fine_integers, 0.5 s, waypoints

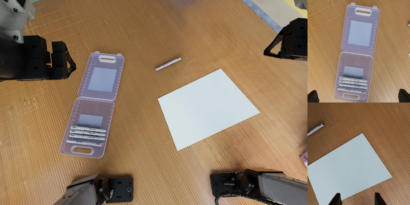R 310 -238 281, 42 1 -91, -8 -100 -5, 41. L 276 275 294, 44 -1 -90, 1 -100 2, 93. Camera 87 67 560, 36 -3 -93, -4 -100 1
30999,-23777,28110,-30310,1390,-6684,4144,27598,27457,29386,30437,210,7082,9320

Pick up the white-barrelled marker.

42228,-10434,18192,-27873,12197,-6894,3974,27598,27457,29386,30437,210,7082,9320
